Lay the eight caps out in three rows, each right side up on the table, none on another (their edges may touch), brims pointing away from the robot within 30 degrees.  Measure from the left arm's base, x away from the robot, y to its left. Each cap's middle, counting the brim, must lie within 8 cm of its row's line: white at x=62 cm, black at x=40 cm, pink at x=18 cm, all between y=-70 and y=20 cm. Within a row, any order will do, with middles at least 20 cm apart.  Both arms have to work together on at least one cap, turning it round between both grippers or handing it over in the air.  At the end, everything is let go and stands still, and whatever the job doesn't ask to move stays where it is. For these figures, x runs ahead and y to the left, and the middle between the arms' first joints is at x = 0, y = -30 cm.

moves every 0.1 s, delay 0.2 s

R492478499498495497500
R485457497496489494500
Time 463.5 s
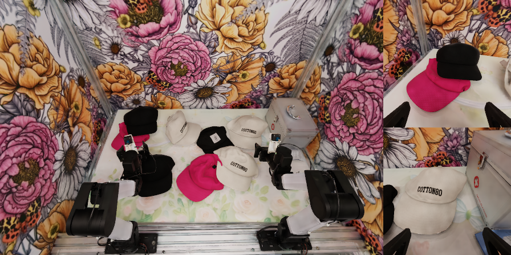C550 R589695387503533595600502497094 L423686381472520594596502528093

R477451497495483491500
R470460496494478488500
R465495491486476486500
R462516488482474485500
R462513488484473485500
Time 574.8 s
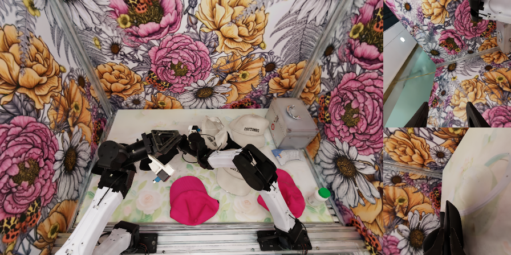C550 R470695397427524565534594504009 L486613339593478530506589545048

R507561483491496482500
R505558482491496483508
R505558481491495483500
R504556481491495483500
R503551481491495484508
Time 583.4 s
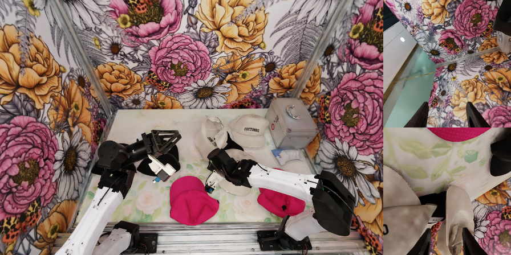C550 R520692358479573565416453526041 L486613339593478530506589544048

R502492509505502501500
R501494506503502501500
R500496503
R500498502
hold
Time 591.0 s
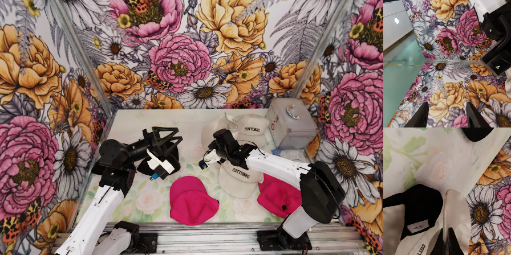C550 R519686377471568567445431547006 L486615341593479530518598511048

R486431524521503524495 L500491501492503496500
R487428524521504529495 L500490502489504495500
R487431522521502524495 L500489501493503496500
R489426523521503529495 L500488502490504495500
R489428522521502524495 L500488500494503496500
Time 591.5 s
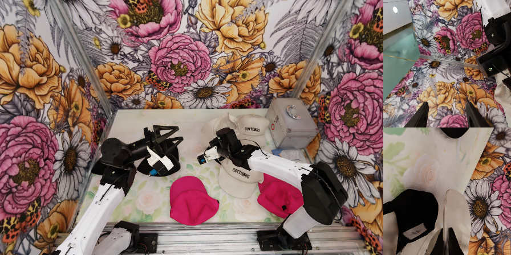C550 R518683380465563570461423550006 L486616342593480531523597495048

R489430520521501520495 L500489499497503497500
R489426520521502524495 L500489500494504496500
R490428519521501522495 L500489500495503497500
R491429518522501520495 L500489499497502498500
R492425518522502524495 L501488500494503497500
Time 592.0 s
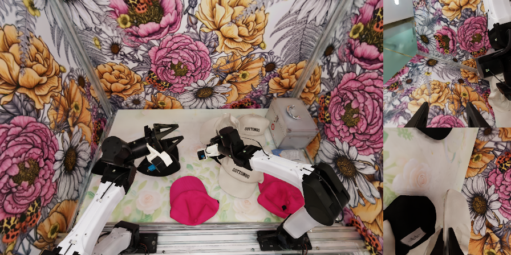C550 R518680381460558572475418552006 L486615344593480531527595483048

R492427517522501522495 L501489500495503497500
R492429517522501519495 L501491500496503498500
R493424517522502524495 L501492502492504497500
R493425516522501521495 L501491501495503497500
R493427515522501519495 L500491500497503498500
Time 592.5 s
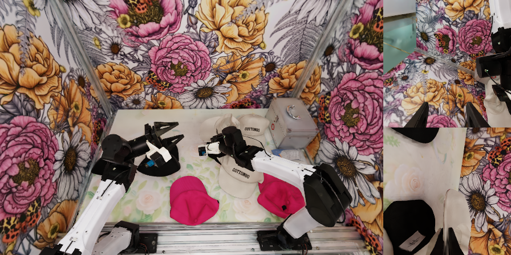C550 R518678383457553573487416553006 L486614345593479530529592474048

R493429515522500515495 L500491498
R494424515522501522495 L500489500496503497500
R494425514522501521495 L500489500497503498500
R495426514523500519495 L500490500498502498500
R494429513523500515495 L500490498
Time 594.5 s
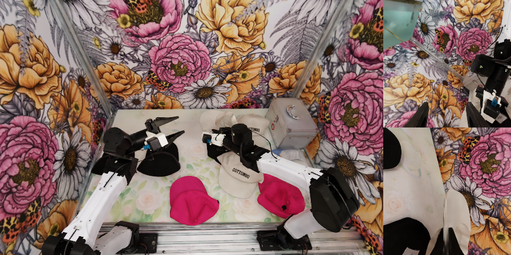C550 R519665386448533579525418551006 L487613349593480529533579448048

R505425503515501536495 L500493512481506494500
R502427502517500530495 L500493507487504495500
R503425501517499531495 L500494507486505495500
R504425499516499533495 L500493507485505495500
R507424497515498536495 L499493511483506494500
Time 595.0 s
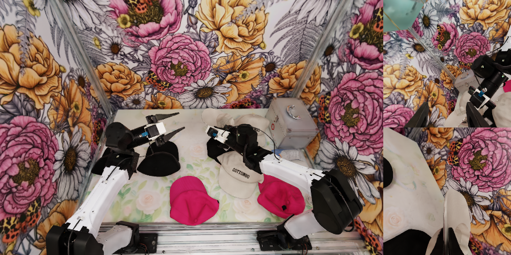C550 R521660387445523580547429553006 L487613353594480529535564432048

R508422495514498537495 L499494513481506494500
R506427495516498530495 L499494508487504495500
R506426493516497530495 L499493507487504495500
R508428490515496531495 L499493508486505495500
R510427489513496534495 L498493513483505495500
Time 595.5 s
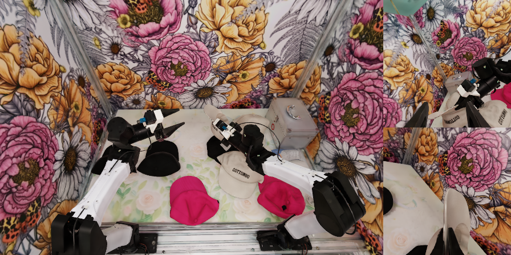C550 R523654387441510580566449555006 L487613358594481529535544417048

R511426487512495536495 L498496515481505494500
R511425485512494536495 L498496514480506494500
R512426484511493536495 L498496514480506494500
R513428482511493536495 L497496514481506494500
R513430481510492536495 L496496514481505494500
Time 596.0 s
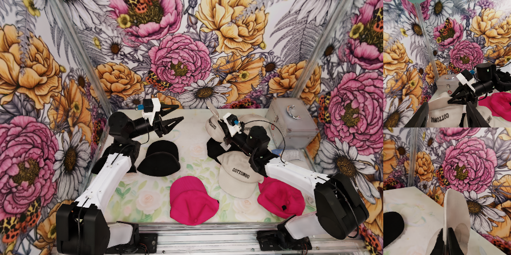C550 R525647385438498578577477560006 L486614364594482530533520408048

R513431480510491535495 L496497514481505494500
R513432479509491534495 L496496514480505494500
R513433478509490534495 L496497514480505493500
R513435477508490533495 L495497514480505493500
R513437477508489533495 L495498514481505493500
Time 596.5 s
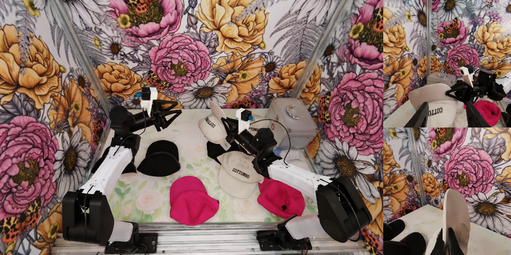C550 R528641383436486576575512565006 L484614370594483530529491405048

R514439476507489532495 L495498514481505494500
R514440476506489532495 L495497513481505494500
R514442475506489531495 L495498512481505494500
R513442475506488531495 L495499511481505494500
R513445476505488530495 L496500511481505493500
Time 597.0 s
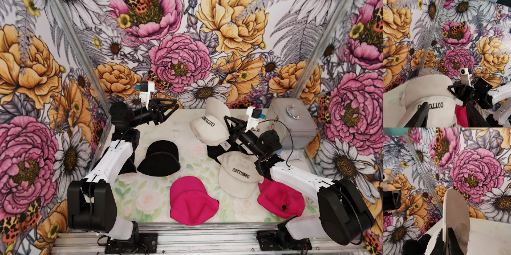C550 R530636380435476572559544568006 L482616377594483531523462410048

R513446476504488529495 L497499510481505493500
R513448476504488529495 L498498509481505493500
R513448476504488528495 L499498508481505494500
R513450476503487528495 L500498507481506494500
R513451477502487527495 L502499506481506494500
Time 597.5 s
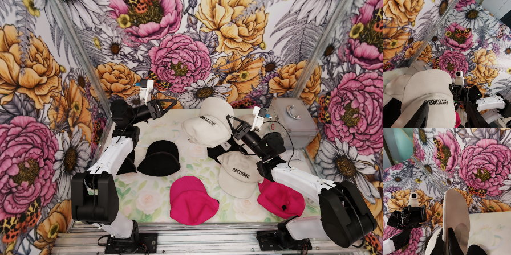C550 R531633377433470568533570563006 L481618381593484532515436424048

R512452477502487527495 L504500505480507494500
R511453477502488527495 L507500504480508494500
R511454478502488526495 L510498501481508494500
R511455478501488526495 L513498498481509494500
R511455479501488525495 L516498495481510494500
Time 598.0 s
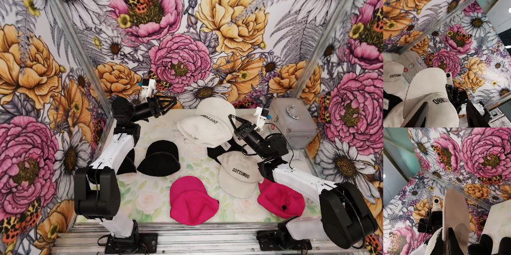C550 R532631375433466566503587549006 L481619384594485530504417445048

R511456479503489524495 L518497493483510495500
R511457480506492520495 L516496494487509496500
R510458481508494517495 L514496494490507497500
R510459482510495515495 L512495495493506497500
R510459482510496514495 L513496494494506498500
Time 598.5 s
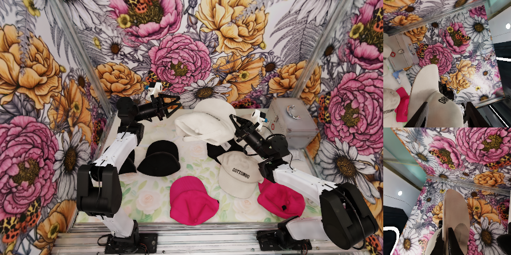C550 R532630374432464564478593529006 L485620383596485525494406468048

R510459482511497514495 L513496494494506498500
R510459482511497513495 L513497494494506498500
R510459482513498511495 L510497496497504499500
R510460482515500509495 L507497497500503499500
R510460482517501507495 L505497499
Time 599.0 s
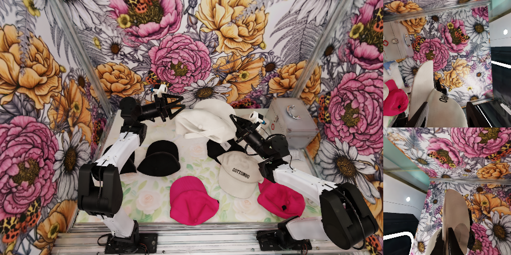C550 R532630374432464564467593517006 L488619381596485522489403480048

R510460482518502506495 L504497499503502500500
R510460482519502506495 L504497499503502500500
R510460482519502506495 L504497498504502500500
R509462483518502505495 L504497498504501500500
R507467485516502504495 L503498498
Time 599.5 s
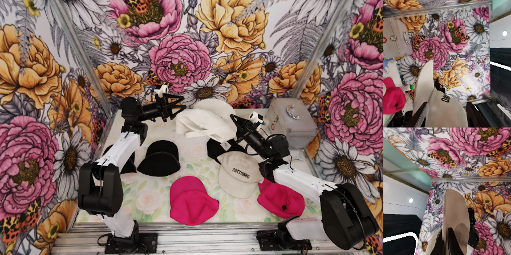C550 R532629374433462563464592516006 L489619381597485521488402483048

R505474489513502503495 L501498499
R504480492510502503495
R503485495507501502495
R502489497505501502495
R501493499503501501495
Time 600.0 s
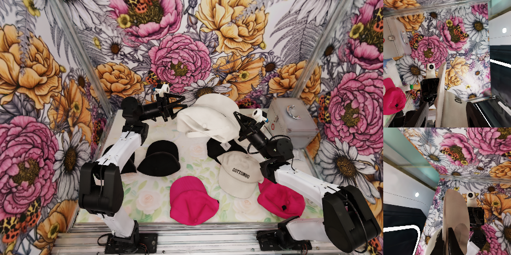C550 R534622370434453559461588527006 L490618380597484520488403480048

R500497501
R500500502
R499502503
R499503502
R499504502
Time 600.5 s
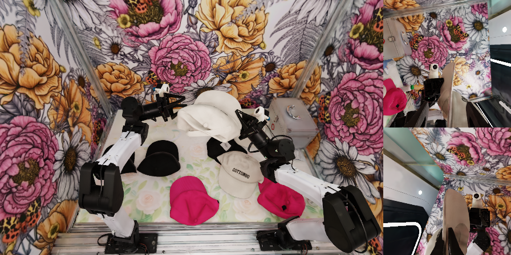C550 R534619369436449557460586532006 L490618380597484520488403479048

R499504502
R499504502
R499504502
R499504502
R499504502
R499503502
R499503501
R499502501
R499502501
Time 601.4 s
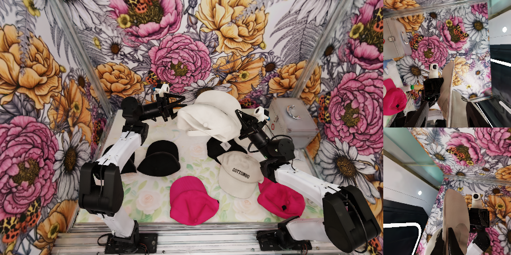C550 R534619370436450558460586531005 L490618380597484520488403479048

hold
hold
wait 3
L512496503499500502500
L523492505499500503500
L522492505
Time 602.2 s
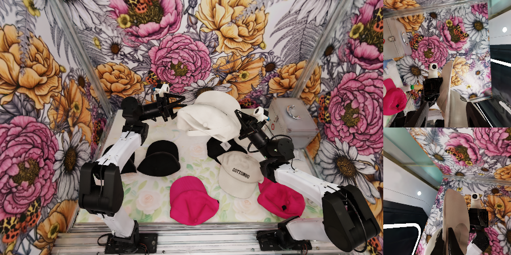C550 R534620370436450558460587531005 L490618380597484520489403480048

L522495507
L519501511498497502500
L517501512498497501500
L516499510499497501500
L515499507
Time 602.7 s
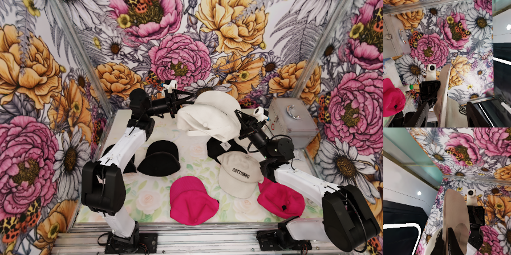C550 R534620370436450558460587531005 L499615381598487518491402480048

L513498506
L511499506
L507499505
L507498505
L508497505
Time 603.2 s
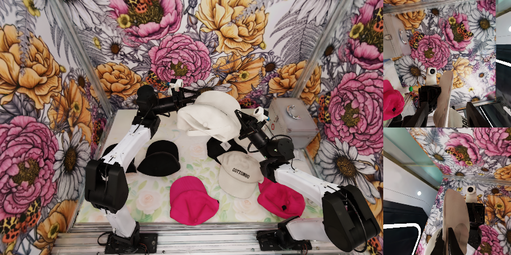C550 R534620370436450558460587531005 L504615383598488518492402481048

L510497504
L508497504
L505498503
L502498503
L502498503501498500492
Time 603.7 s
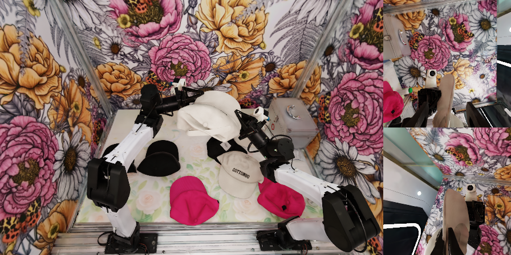C550 R534620370436450558460587531005 L507615383598489519492402482048

L502498502501498499492
L502497502501499499484
L501497501501499499484
L500498501501500500484
L500498500501500500484
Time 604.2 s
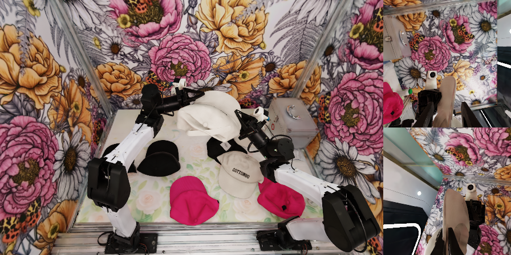C550 R534620370436450558460587531005 L507615384597489520492402482031

L500498500501500500486
L500500499501500500489
L500501500500500500492
L500503500497500500493
R500499499502501498496 L500506501495501501495
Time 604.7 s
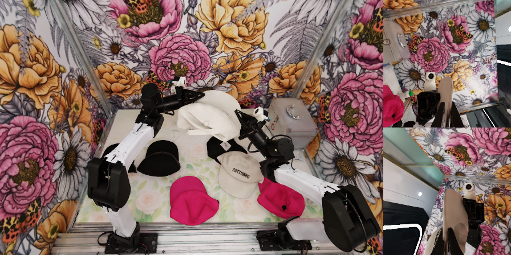C550 R534620370436450558459587529005 L507613384597487520492403477007

R500499499502501498496 L500506501495501501500
R500499499502501498496 L500506501495501501500
R500500499502501498496 L500506501495501501496
R500500499502501498496 L500506500495501501496
R500499499502501498496 L500506500495501501496
R500499499502501498496 L501505500496501501496
R500499499502501499496 L500504500496500500496
R500499499502502499496 L501504500496500500496
R500499499503502499496 L500504500497500500496
R500499499503501499496 L500504500497500500496
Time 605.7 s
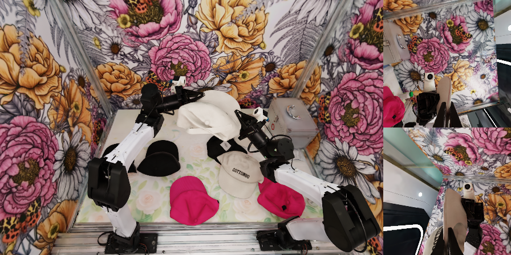C550 R534620370436451559459587528005 L507613384597487520492403477005

R500499499503501499496 L500503500497500500496
L500503500497500500496
L500503500497500500496
L500503500497500500496
L500503500497501500496
L500503500497500500496
R501498499 L500503500
R501498499 L501503500
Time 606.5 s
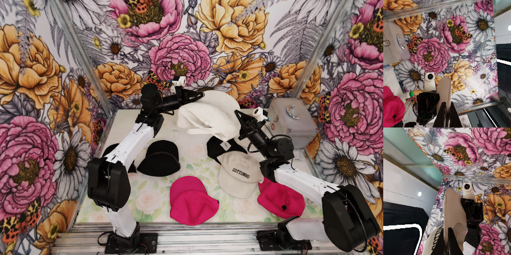C550 R534620370435451558459587528005 L507613384597487520492403477005

R501497498
R501496498
R502496498
R502496498501501500540
R501496498501501500540
R501498499497498503531 L500497499505500500496
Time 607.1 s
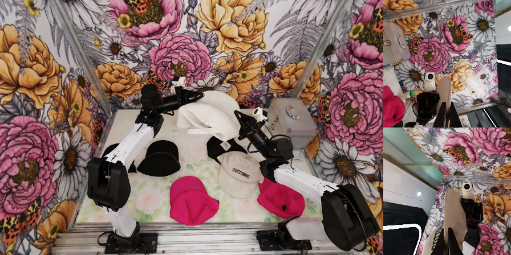C550 R534620370435451558461587531011 L507615385597488521492402481005

R500503503491495505505 L497483498517499499497
R500504503489494506500 L497482498520499499497
R499504503489494506500 L497482498520499499497
R499504503489494506500 L498482497519499499497
R500504504490495505500 L498483497517499499497
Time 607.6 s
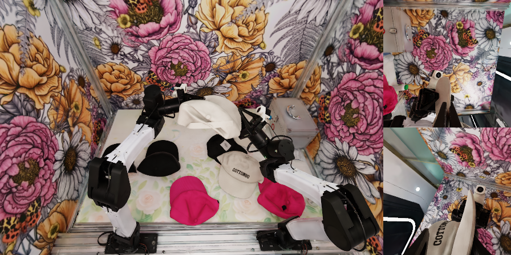C550 R534619369436448556466585540047 L508619385597492522493400496004

R507508506492496504500 L499485498514500499497
R515513508493497503500 L499487498510500499497
R523517511495498501500 L500490498506500499497
R526523511496497500500 L500496500
R523526510496495500500
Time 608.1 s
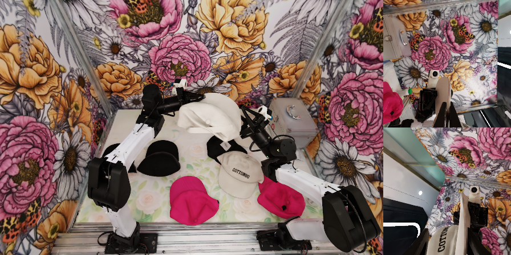C550 R538618371438448558461585535047 L508615384597489520492402482004

R518528509496494499500
R508523504496494499500 L494512511497497501497
R501516500497494499500 L488522520495494503497
R496512498497494499500 L483532529493492504497
R496513501496496499500 L484531527493493503497
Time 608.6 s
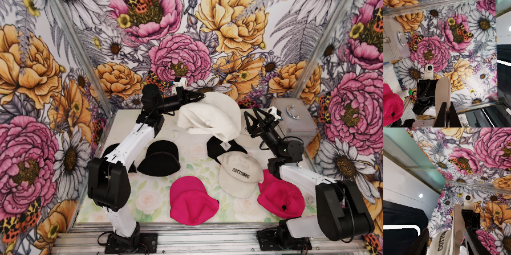C550 R548623374439448559461585535047 L507614384597488520492403479004

R491523505490497499500 L484536529491492504497
R486532509485498499500 L484540530490491504497
R482538511480499498500 L481544534490489505497
R485531510483499498500 L484540529490491504497
R487530508483501497500 L483543530489490504497
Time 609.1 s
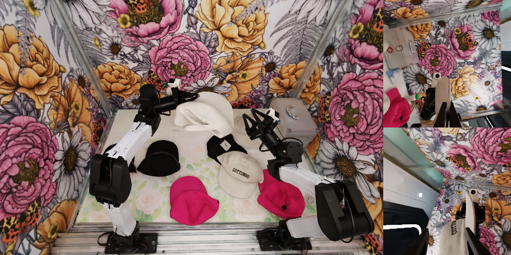C550 R546626374437451560460587529047 L502621392596491527497402481004

R488530506483502496500 L483544530489490505497
R485534505481502495500 L480547533489489505497
R488530505485502495500 L483541527490491504497
R490532505484503493500 L482540528490491504497
R490535503483503492500 L482539528491491504497
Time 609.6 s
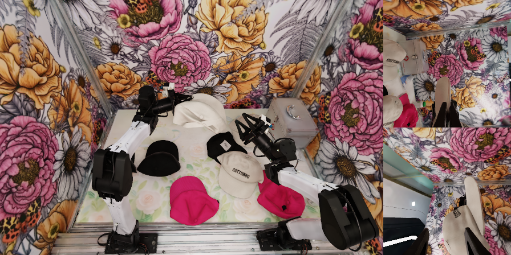C550 R541634375435464567462592513047 L496632403593498537502401487004

R487536499482502491500 L479541531491490505497
R490530499485502492500 L482534526492491504497
R491533499485502491500 L482532526492491504497
R492535498484502490500 L481531527493491504497
R490535495483501488500 L479533531493490504497
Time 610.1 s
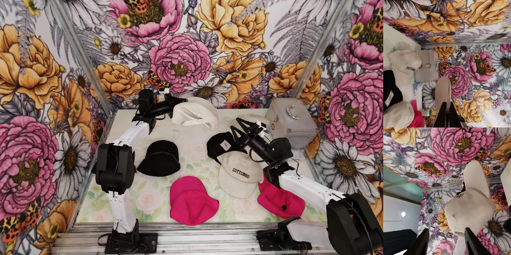C550 R537641374434479572468595498047 L490645412588505546508400496004

R492527496487501490500 L482530525493492504497
R492526495487501489500 L481534525492491504497
R492524495487501488500 L481534526492491504497
R491523492487500487500 L478536530492490504497
R494516494491500490500 L481532523493492503497
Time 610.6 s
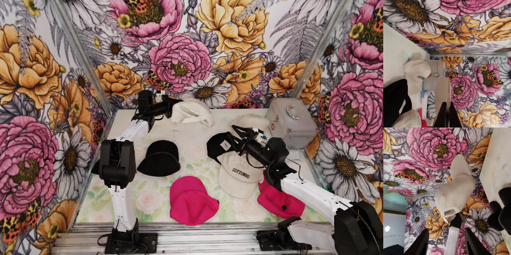C550 R534651372434499575478596482047 L484654421584511554512401502004

R495518493490500489522 L480534523492491504497
R495520491489500487522 L480535524492491504497
R494520489489499485513 L478536530492490504497
R496514491492499488500 L481532523493492504497
R497517490491499487500 L479536523492492504497
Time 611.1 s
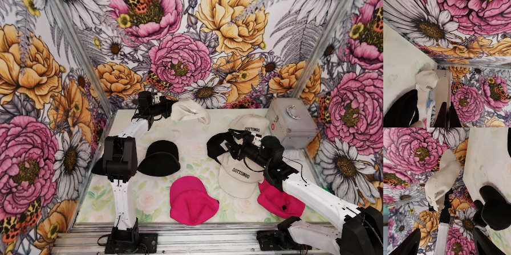C550 R532658369435517574490595469069 L478663431578517561515402508004

R497519489491499486500 L479537523491491504497
R496519486490498485500 L478538528492490504497
R498514489493499488500 L481533521492492503497
R499514488493499487500 L480536521491492504497
R499515487493498485500 L478538523491491504497
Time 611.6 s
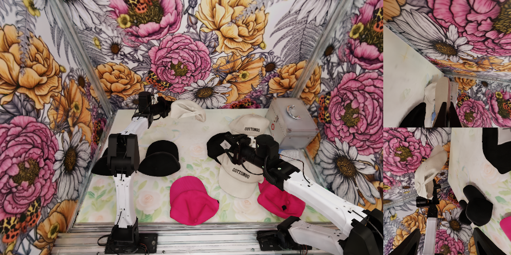C550 R531663365437534570504591459069 L472673441571524567518403515004

R498515485492497483500 L476539528491490504497
R500512489494498487500 L480536520492492503497
R501517487492498484500 L480541517491492503497
R501522485491497482500 L480544517491492504497
R500520485491497482500 L482540518492493503497
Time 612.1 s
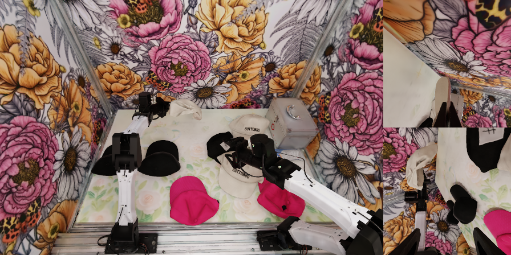C550 R530666360441548565518586453069 L466683450563530571521405522004

R502523483491496478500 L485545512493494503497
R504527480490495475500 L489550504493496502497
R505528477490494472500 L492540499495497501497
R507528476490493470500 L494529498496498500497
R510528476490493469500 L495522498497499500497
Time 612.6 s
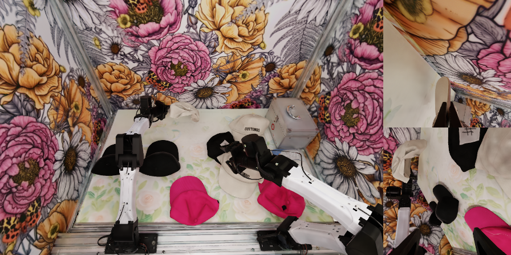C550 R529671354450564557537576447069 L463694455558536573522407528004

R512527476491493469500 L495516499
R514527475492492468500 L495516499
R515525475493491468500 L495517498497499500497
R516523477493491468500 L495517498497499500497
R517521478494491468500 L497514498497499500497
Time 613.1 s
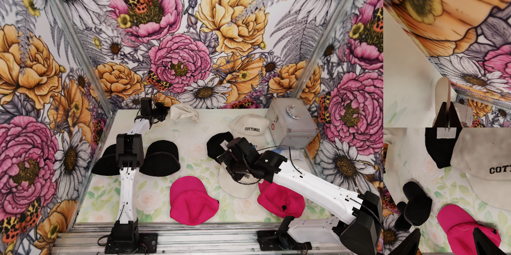C550 R529678346467582546564555447069 L462697455557536574522407528004

R518520479495490468500 L498509499
R518519478496489468500 L500503499
R519517479497489468500
R519515481497488468500
R520514482498488468500
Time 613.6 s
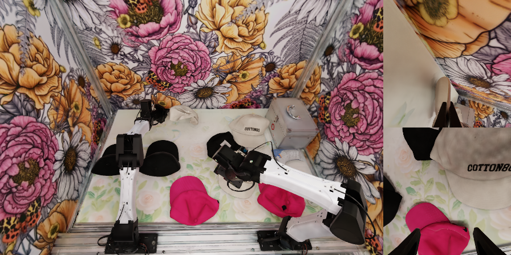C550 R531685338489592539584529455069 L461700455557537573522407530004

R521513483498487468500
R522512483499487467500
R522511485499487467500
R521509486500486468500
R521508487500486468500
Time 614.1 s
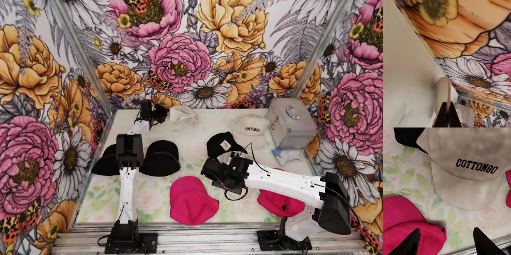C550 R533690332511592538595501469069 L461700455557537574522407530004

R521506487501485468500
R521505488501485468500
R522504489501484468500
R522504491502484467500
R522504491502484467500
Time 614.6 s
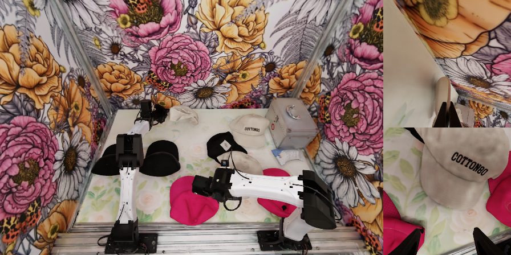C550 R535694327530586542595473487069 L461700455557537574522407530004

R523505491502483466500
R524504492502483466500
R525503493502483465500
R524502494503482465500
R523502495503482465500
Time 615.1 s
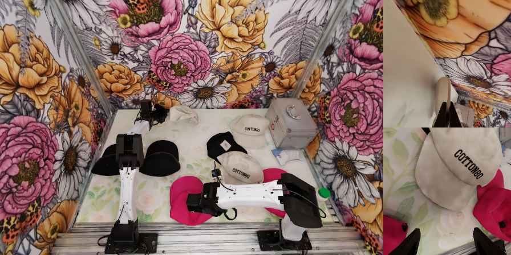C550 R536698323543575551586448503069 L461700455557537574521407530004

R522501496504482465500
R520500497504482465500
R519500497504481465500
R518499498504481465500
R517498499504482466500
